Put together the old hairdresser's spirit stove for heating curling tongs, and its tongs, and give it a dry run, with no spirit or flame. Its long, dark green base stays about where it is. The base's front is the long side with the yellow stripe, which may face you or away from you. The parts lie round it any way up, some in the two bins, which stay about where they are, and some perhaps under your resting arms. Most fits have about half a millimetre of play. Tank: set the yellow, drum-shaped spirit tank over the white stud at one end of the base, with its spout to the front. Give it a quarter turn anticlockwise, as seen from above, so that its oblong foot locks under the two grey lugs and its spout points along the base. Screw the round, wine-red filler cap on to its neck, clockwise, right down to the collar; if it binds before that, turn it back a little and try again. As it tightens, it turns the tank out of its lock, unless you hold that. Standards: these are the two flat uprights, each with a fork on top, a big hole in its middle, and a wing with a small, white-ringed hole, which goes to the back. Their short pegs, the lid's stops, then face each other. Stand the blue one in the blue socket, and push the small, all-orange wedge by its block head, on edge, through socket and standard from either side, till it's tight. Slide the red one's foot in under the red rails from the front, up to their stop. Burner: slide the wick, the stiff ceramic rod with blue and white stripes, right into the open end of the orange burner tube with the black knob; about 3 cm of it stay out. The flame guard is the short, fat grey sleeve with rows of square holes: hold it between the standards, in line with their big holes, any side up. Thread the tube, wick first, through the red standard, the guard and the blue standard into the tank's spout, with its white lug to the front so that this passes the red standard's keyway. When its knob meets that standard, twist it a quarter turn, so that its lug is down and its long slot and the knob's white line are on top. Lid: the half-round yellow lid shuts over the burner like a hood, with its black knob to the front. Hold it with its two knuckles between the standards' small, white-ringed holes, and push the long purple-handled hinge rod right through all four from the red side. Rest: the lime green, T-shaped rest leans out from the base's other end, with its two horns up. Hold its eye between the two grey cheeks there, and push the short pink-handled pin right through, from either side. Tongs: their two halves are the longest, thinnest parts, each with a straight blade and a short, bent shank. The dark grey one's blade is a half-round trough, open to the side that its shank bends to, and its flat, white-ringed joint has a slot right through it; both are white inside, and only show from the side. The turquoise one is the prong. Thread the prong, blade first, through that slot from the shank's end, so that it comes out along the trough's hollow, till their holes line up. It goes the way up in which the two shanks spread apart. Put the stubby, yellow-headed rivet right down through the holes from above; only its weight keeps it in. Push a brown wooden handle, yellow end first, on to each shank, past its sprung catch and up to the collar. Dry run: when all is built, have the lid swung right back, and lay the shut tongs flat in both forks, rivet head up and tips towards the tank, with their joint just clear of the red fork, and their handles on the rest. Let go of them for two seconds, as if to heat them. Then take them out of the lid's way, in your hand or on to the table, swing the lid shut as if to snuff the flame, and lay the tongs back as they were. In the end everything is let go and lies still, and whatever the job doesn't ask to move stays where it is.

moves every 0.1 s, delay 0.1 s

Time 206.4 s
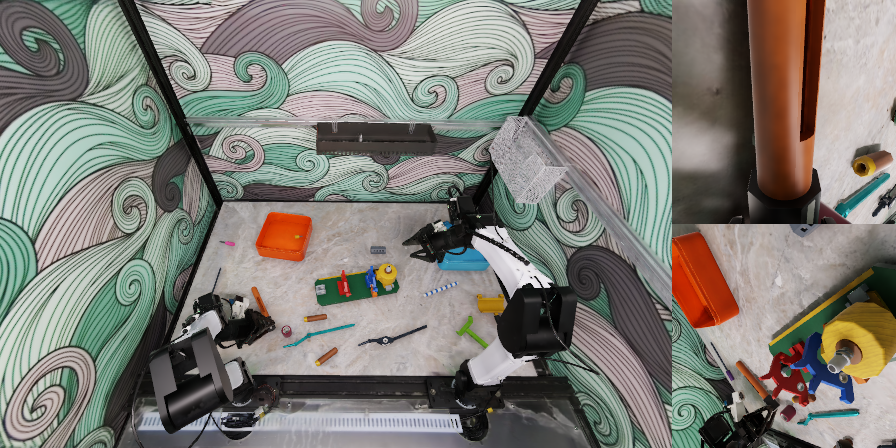C550 R557675373433570523555568452044 L452718328562571533558430541036

hold
L500501499499500501464
L500501499499500501464
L500501499499500501475
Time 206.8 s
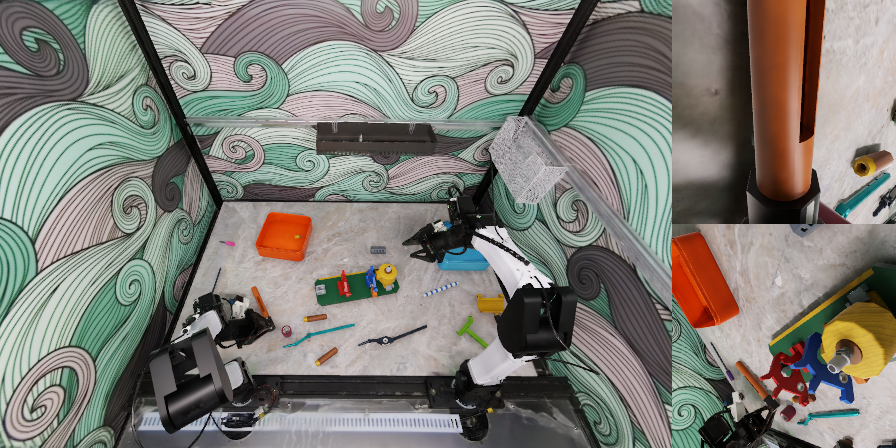C550 R557675373433570523555568452044 L452718328562571533559430541026

L499501499499500501476
L499501499499500501476
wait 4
R501503499499501498492 L499498499
R501505497499503496492 L499495499
R504511494498506491495 L499489500
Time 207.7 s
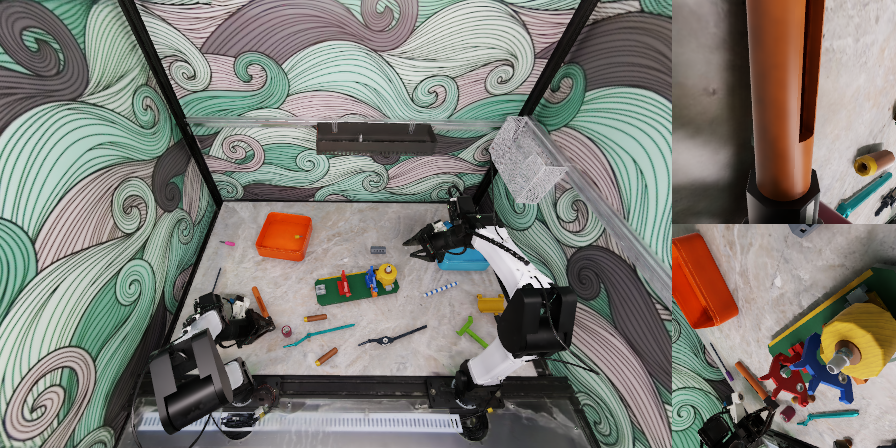C550 R558675373434571524555568452039 L452718328562572532560431540025

R507516491498510486500 L499483501
R509517487498512482500 L500480503
R511515487500514480500 L501480503502500497490
R514515489501516479500 L503485502502500497490
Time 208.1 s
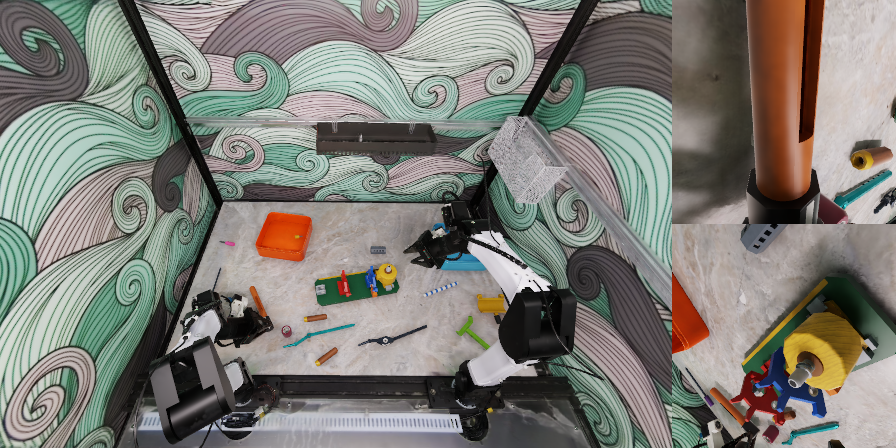C550 R559682370446580525560558444037 L451715327560574531561433542025

R516517490500518478500 L503490502502500497490
R517518491500518477500 L503491504503500497490
R518518492500519477500 L501492505503500497490
R520518491501519477500 L501492506503500498490
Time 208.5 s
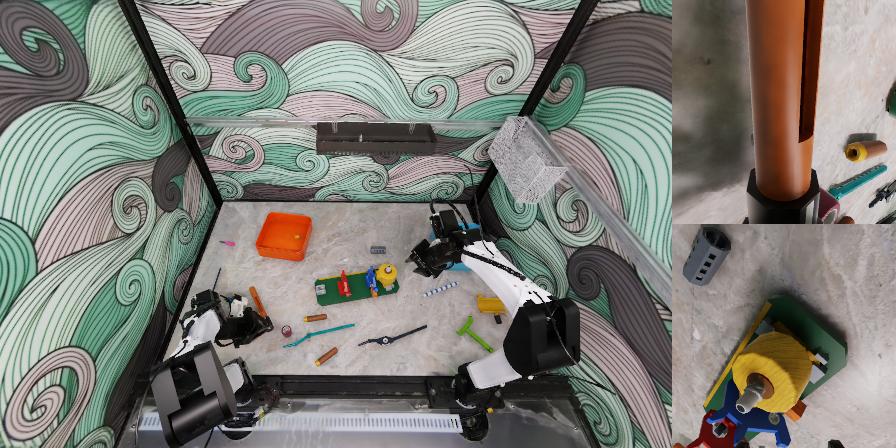C550 R562689365467590528563543435037 L451714326560574530561433543025

R521517491501519476500 L501492506504500498490
R521516490501519476500 L501493506504500498490
R521515491501519476500 L502494505503500498490
R522518488500520476500 L502495504503500497490
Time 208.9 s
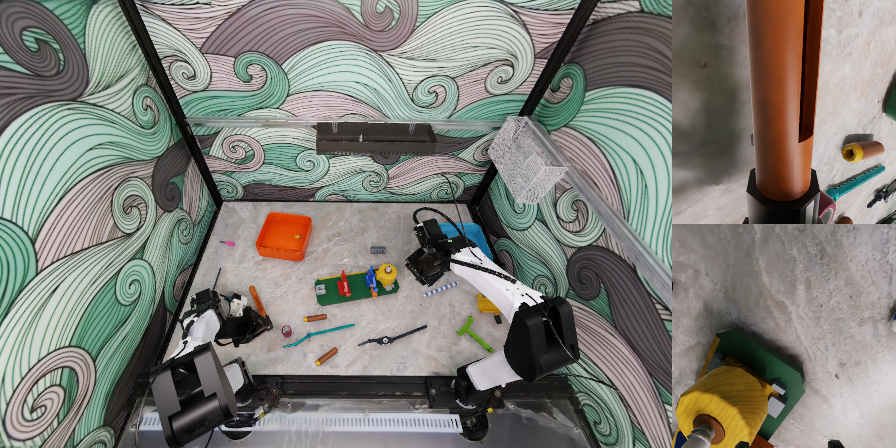C550 R565695362492595529561528426037 L451713327560574531561433543025

R524521486499520475500 L502496503502500498490
R525524484497520475500 L501498502
R524521485497518476500
R523515487498515480500
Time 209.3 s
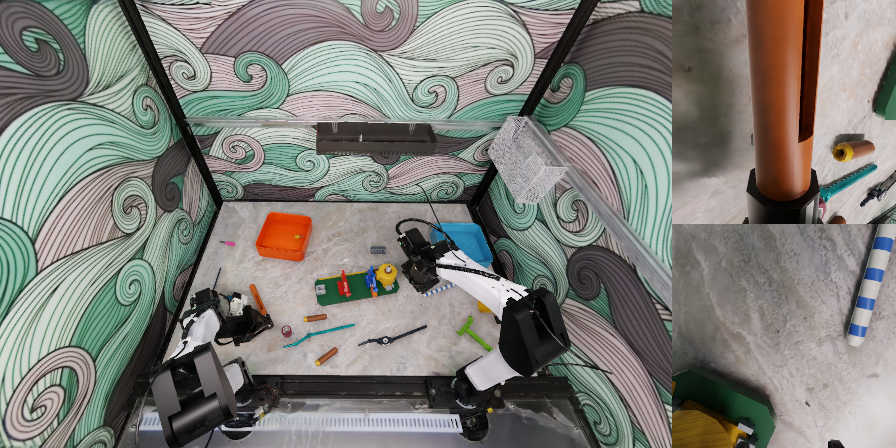C550 R568701360515595528553516417037 L451712328561572532559431542025

R521511487499513482500
R520508487499511484500
R518508487498509484500
R517509487498508485500
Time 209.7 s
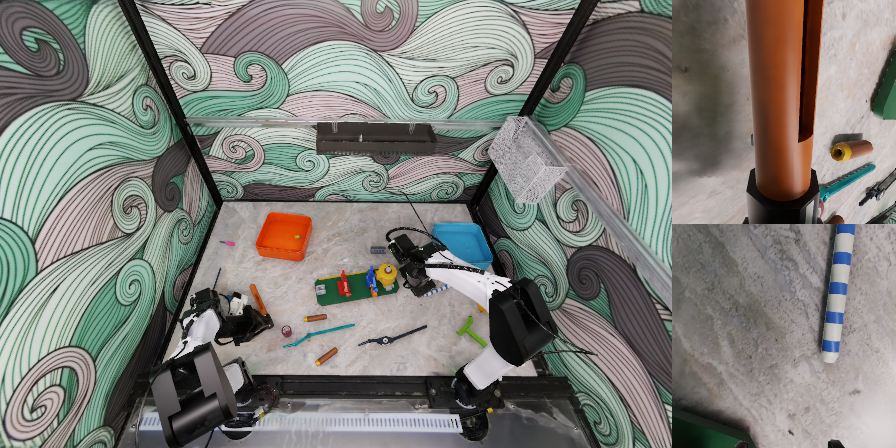C550 R570705358529592525545510411037 L452712328562572532559431542025

R516507487498507486500
R516505487498507486500
R516505487497506486500
R515504488497505488500
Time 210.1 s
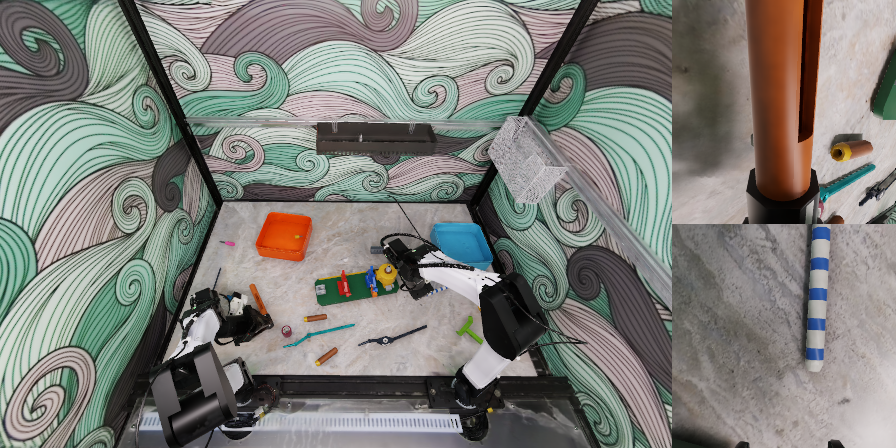C550 R572707357537590522540506409037 L452712328562572532559431542025

R514501490498503490500
R512497492499502491500
R512497492498501492500
R511497492498501492500
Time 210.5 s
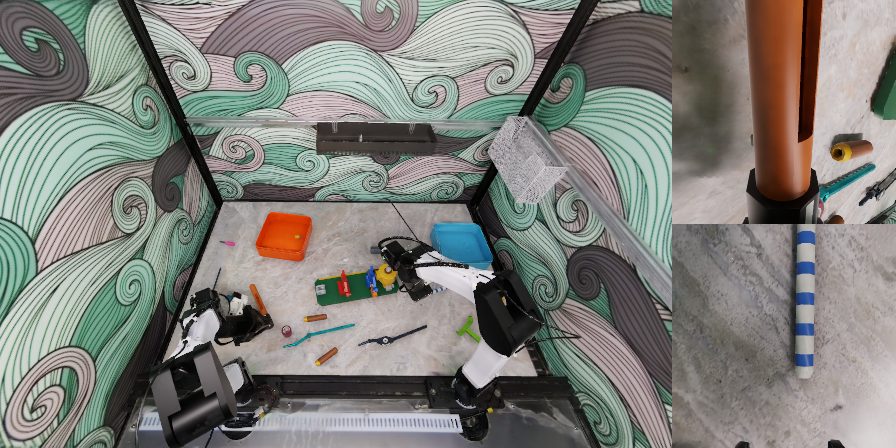C550 R573708356540589521538505407037 L452712328562572532559431542025

R511498492498500492500
R509498493498500493500
R507499494498500495500
R505500496499500497500
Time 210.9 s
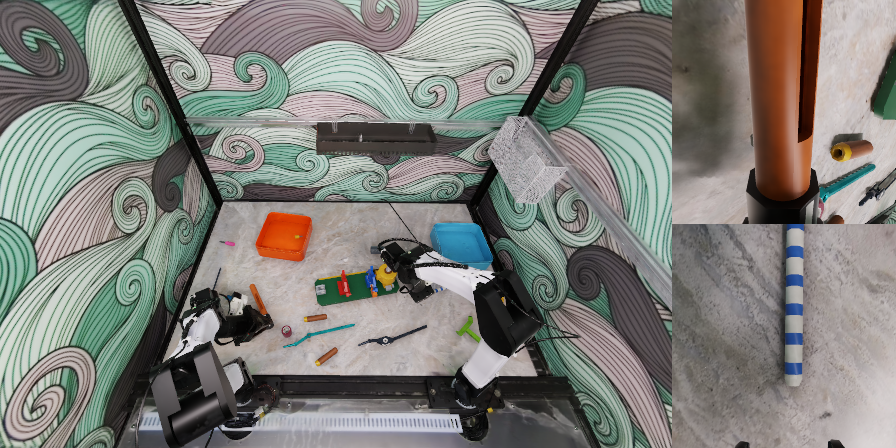C550 R574708355545587520538502407037 L452712328562572532559431542025

R502501498
hold
hold
hold
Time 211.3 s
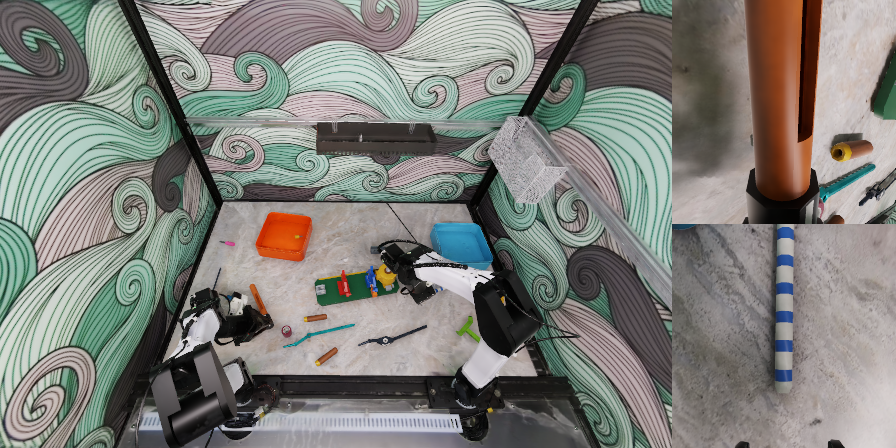C550 R576708354547586519538500407037 L452712328562572532559431542025

hold
R500501502
R500501504
R503506506
R506511507
R509518509501501501500
R512522511
R510520513
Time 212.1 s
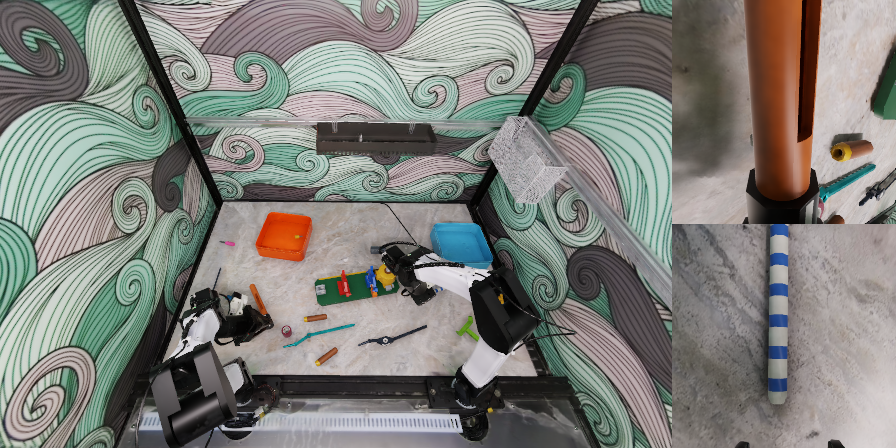C550 R577712354548586517537498407037 L452712328562572532559431542025

R507517513
R504513513503499502500
R504511512503499502500
R503507511
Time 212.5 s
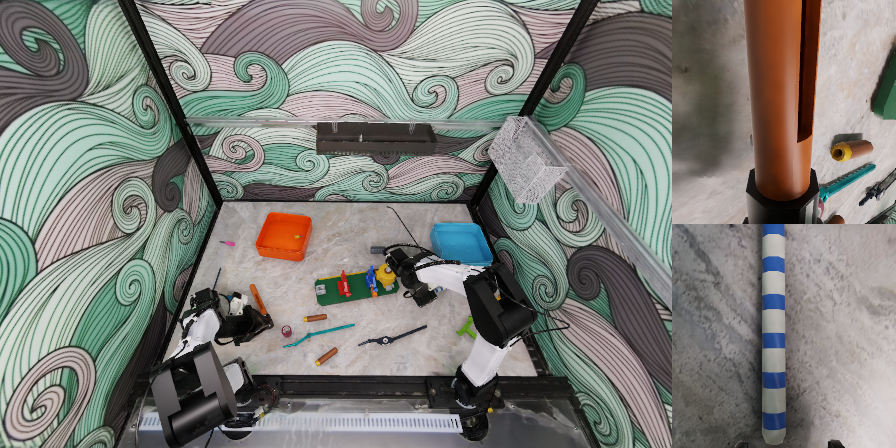C550 R580717355548586517536498407037 L452712328562572532559431542025

R503506510
R503506509
R504506508
R504506507
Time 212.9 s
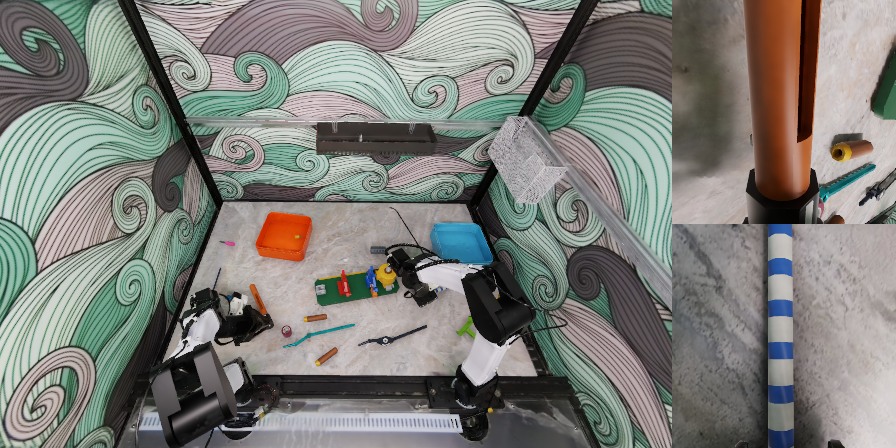C550 R581719356547586517536499407037 L452712328562572532559431542025

R503504508
R501502505501500501500
R500501503
R500500503
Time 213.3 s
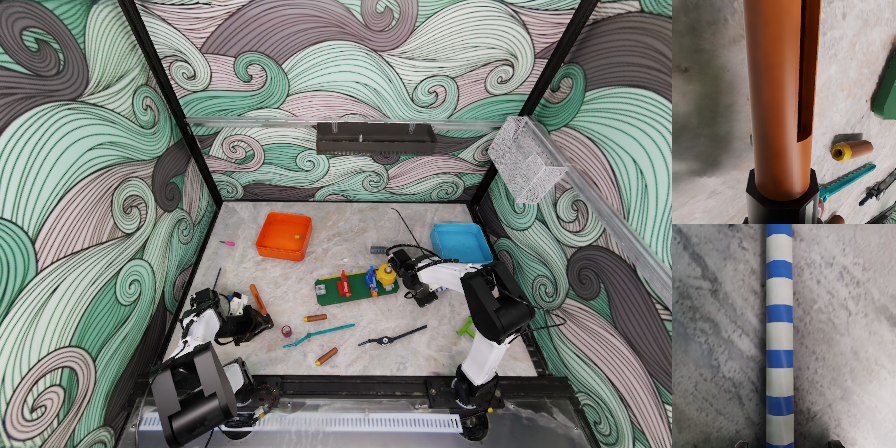C550 R582721356547586517536499407037 L452712328562572532559431542025

R500500503
R500500503
R500500503
R500500503
R500500503
R500500503
R500500502
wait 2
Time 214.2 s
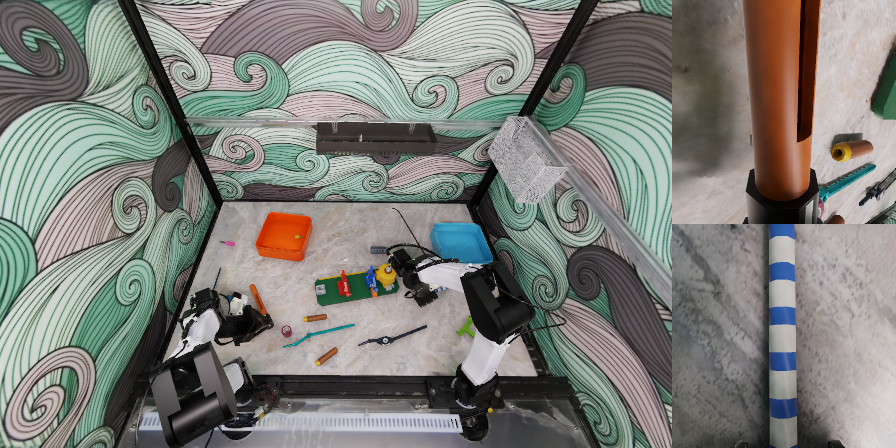C550 R582721357547586518535500407037 L452712328562572532559431542025

hold
hold
hold
R500500500500500500464
R500500500500500500464
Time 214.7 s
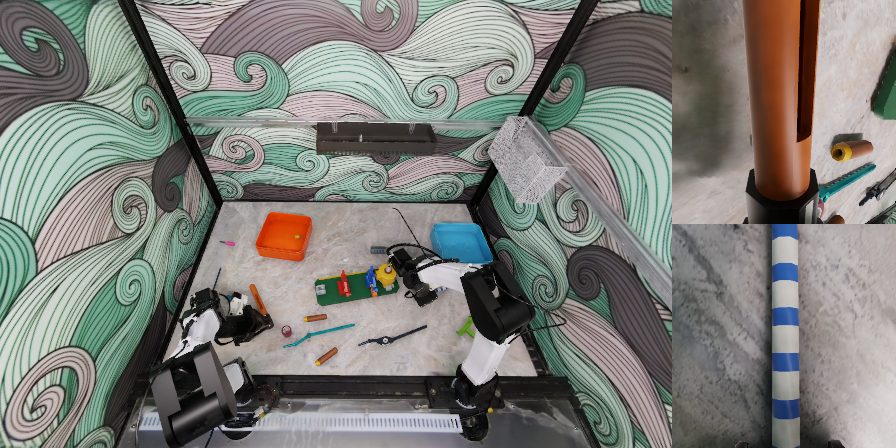C550 R582721357547586518536500407026 L452712328562572532559431542025

R499500500500500500485
R500500500500500500490
R500500500500500500490
R500500500500500500490
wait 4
R499496499
R498492499
R500478497499497500490 L495494499501501501490
R502464496499494501490 L490488497502503503490
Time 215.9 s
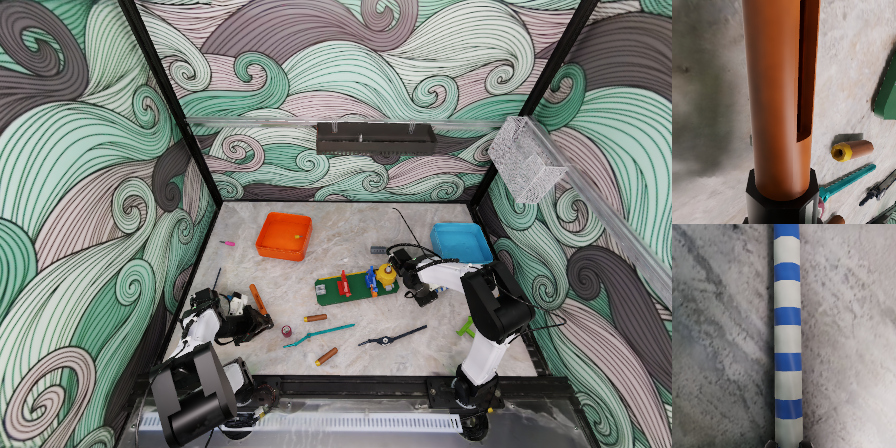C550 R582721357547586518536499407011 L451712328562572532559431541025

R501450495501487503490 L479474495505507507490
R500443494501482505490 L472463490506511510490
R496448491500477506490 L471458486506515512490
R493456488497474505490 L476459482506519513490
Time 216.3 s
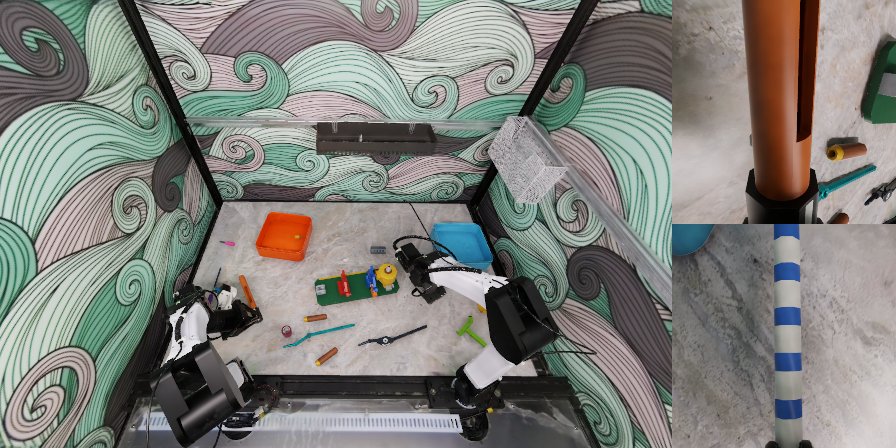C550 R583707355543587525546503411011 L442703330555575536567434533025

R489465488496472505490 L484465479505522513490
R487469488496471506490 L487468480505522513490
R484470490496470506490 L489471482506522514490
R483471491497470507490 L489472485507521514490
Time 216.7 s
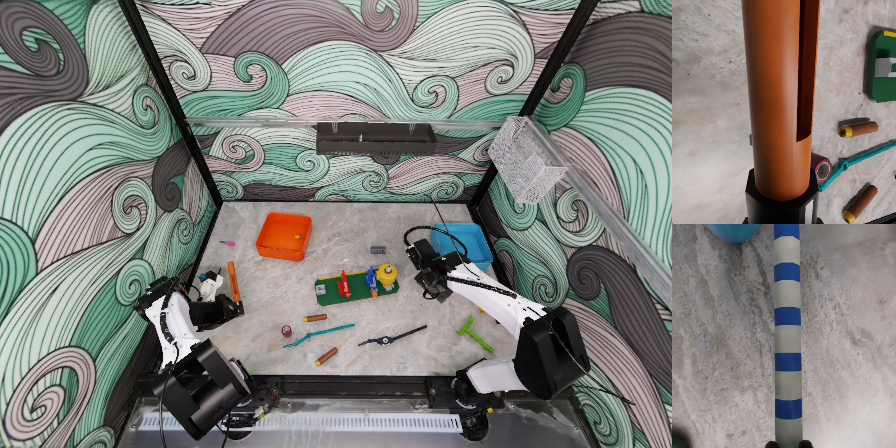C550 R581697352532589532567503426011 L433690328548580535582445514025

R480471493498470507490 L491474488507521514490
R478470495500470508490 L492475490508520514490
R475469496501470509490 L493477492508520515490
R474470496501470510490 L493479493509519515490
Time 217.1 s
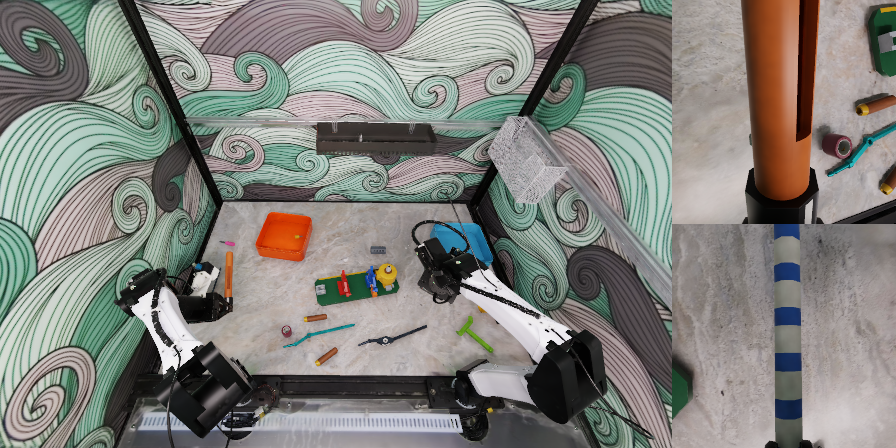C550 R578691348519592535584503446011 L428681327541584535591460492026

R473471497501470510490 L494479495510519515490
R472471497501470510490 L495480496510519516490
R471472497502469510490 L496481498511519516490
R470472496502469511490 L497482499511518517490
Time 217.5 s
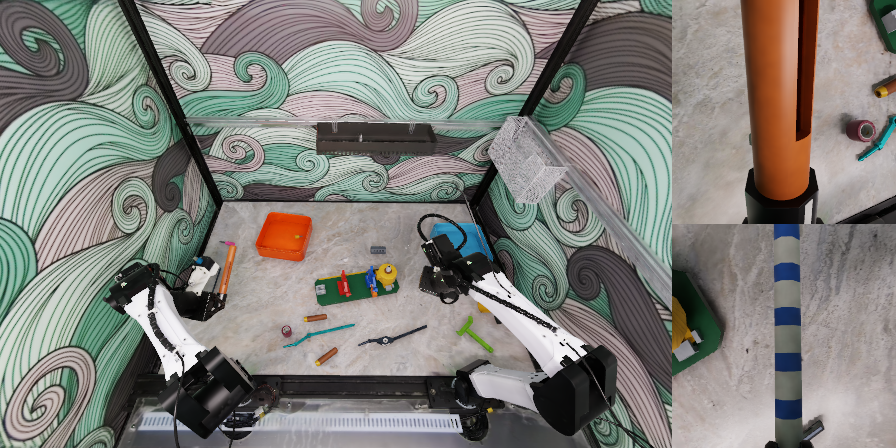C550 R572685346504594535595507470011 L425675327533586538593477471026

R469473496503469511490 L498483500512518517490
R468473496503469512490 L499484501512518517490
R467473496503469512490 L499485504513518517490
R466473496503469512490 L500486505513518517490
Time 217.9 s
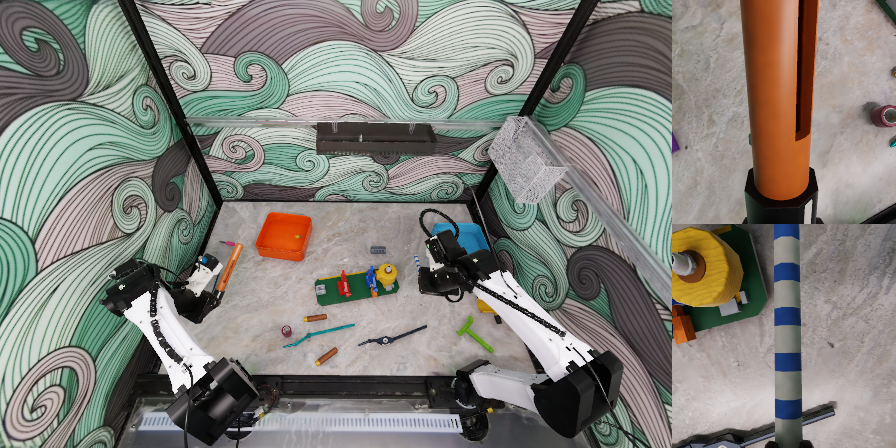C550 R566681344489594531599513497011 L424670328526586543588497453026

R464475496503469512490 L500487508514518518490
R463478496502469512490 L501487510515518519490
R462482496502469512490 L502488512516517519490
R462482496502469512490 L503490512516516519490
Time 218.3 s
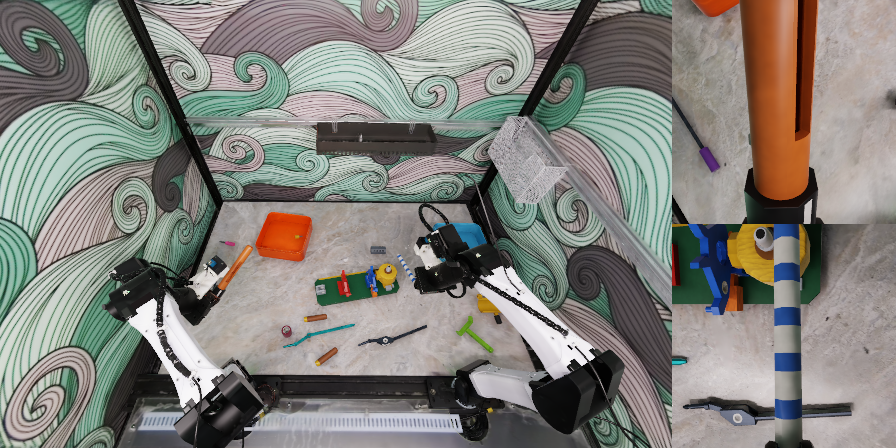C550 R559677343475593526595520522011 L425666329519584550578518440026

R461481495502468512490 L505494513516516518490
R459481495502468513490 L506496514516516518490
R458482494502468513490 L507498517517515518490
R458484493502468514490 L508499519517515518490
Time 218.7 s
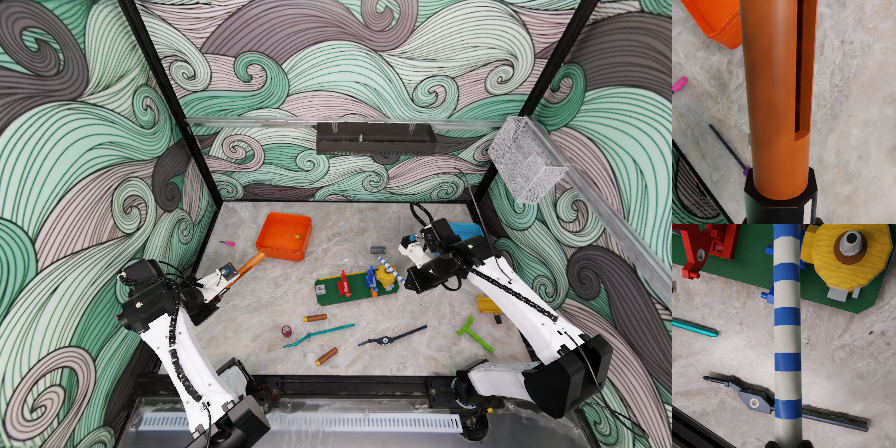C550 R551676342464592516585525546011 L427665331514579559561540432026

R457485493502468514490 L509500521518513518490
R457485494502468514490 L509500523519512519490
R456487494501468514490 L511501524520511519490
R455488493501468514490 L512500526521509519490
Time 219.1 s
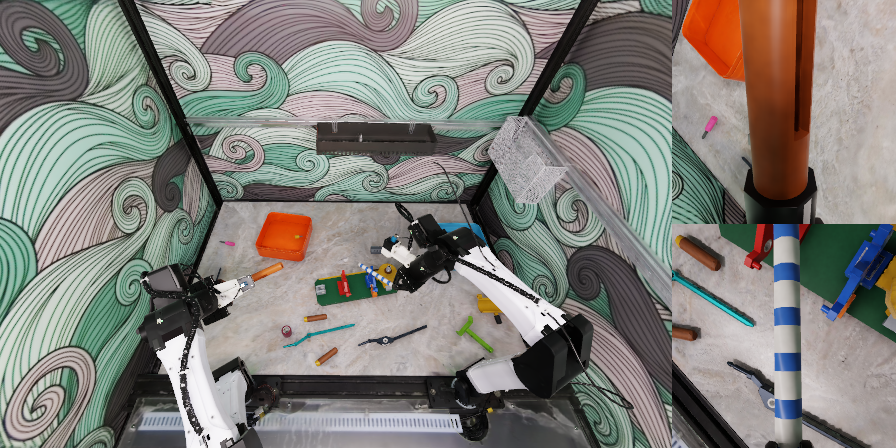C550 R542676341456590503567531567011 L434667334513572568540559430026

R454490492500469515490 L515503528522507519490
R454492492500469515490 L518504531524505518490
R455493492500471515490 L519505532524501516490
R457495493500473514490 L517503534524498513490
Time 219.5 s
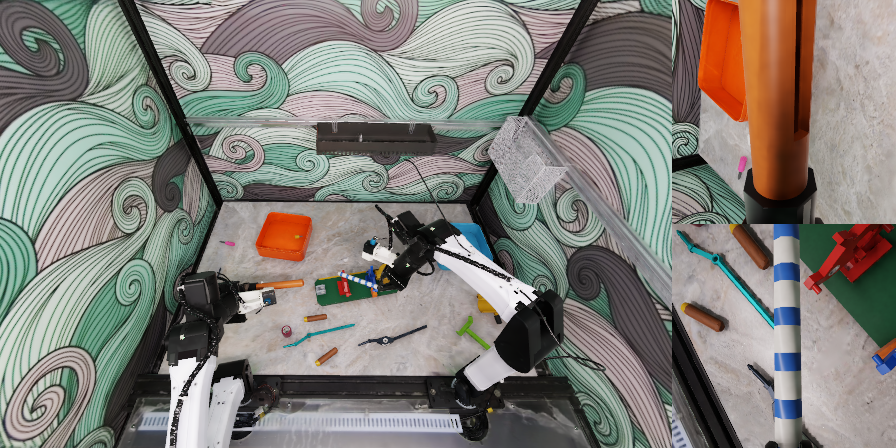C550 R532678341452587488544536583011 L444675338515565575513573433026

R461494493500477514490 L512497533524494510490
R462495494499480513490 L511495532523492506490
R464496494499483512490 L511492530522491504490
R465496495498485511490 L511492528521492501490
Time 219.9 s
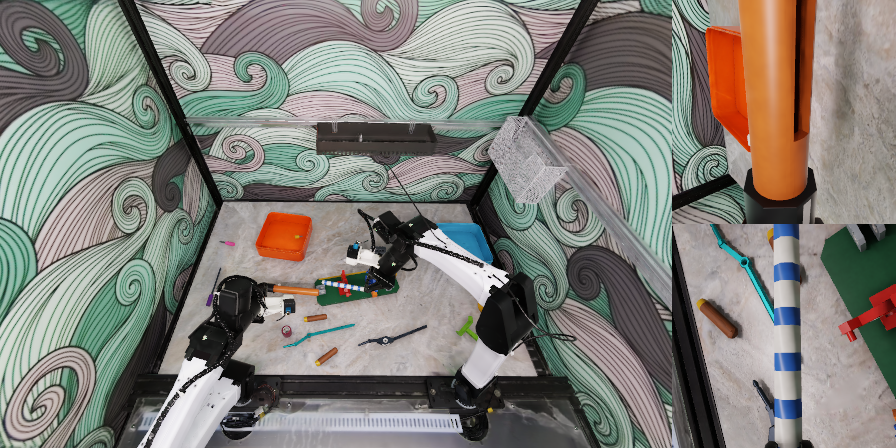C550 R523682341451584478524537590011 L452683344512558580496581442026

R468495494498488511490 L509491525518492499490
R476491495498491510490 L504485520516492496490
R477489494498493510490 L504481518515493495490
R475488493498494510490 L504479517515493494490
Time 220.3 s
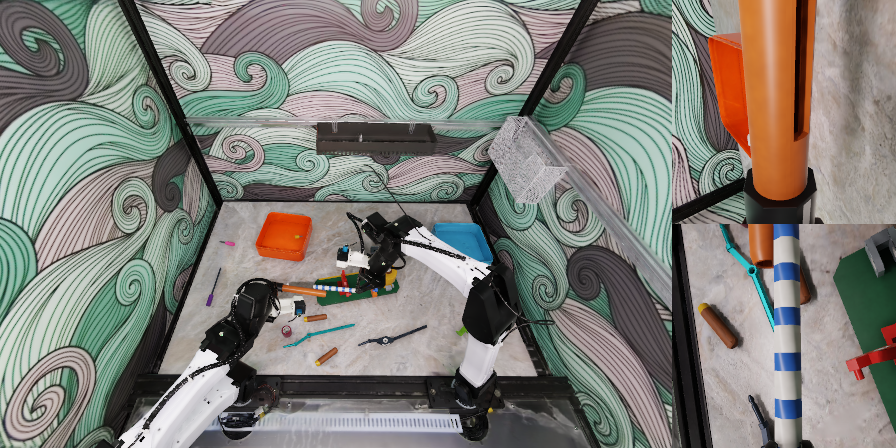C550 R517684342452584474516537591011 L456688347509554584490584447026

R473489491497494509490 L505481516515494493490
R474491489496494509490 L505481515514494493490
R476491491496495508490 L505480514514495492490
R480491493497496508490 L505479513513495492490
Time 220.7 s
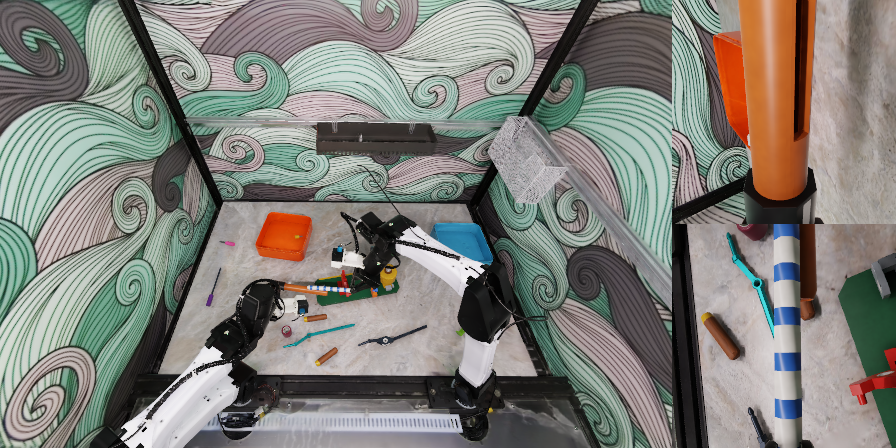C550 R513684342451583472511537592011 L457689349507551585489586449026

R480490495497497507490 L504480511512496491490
R479489496497497507490 L503481510511496492490
R480489496498498507490 L502482508510496492490
R484489495497498506490 L502484507509497492490
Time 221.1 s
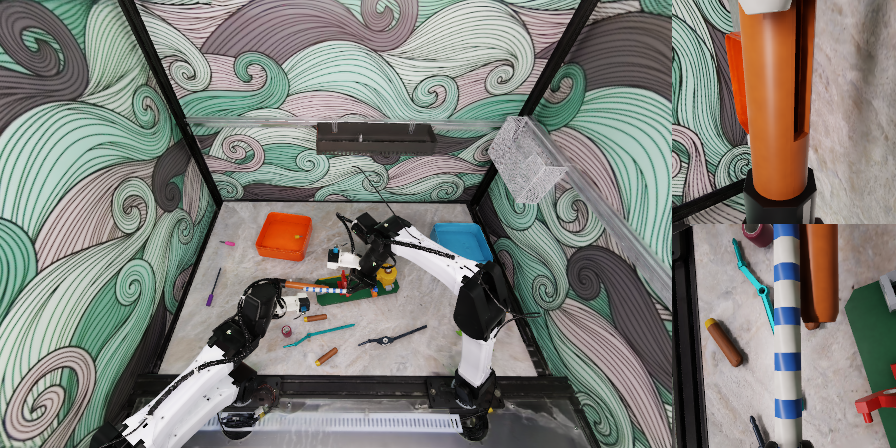C550 R511685342451582471509538592011 L458688350507548587490588453026

R487489495497499506490 L502486507508497493490
R488489495497499506490 L501487506507497494490
R488489495497499506490 L501488505506498495490
R488489495497499506490 L501492503504499496490
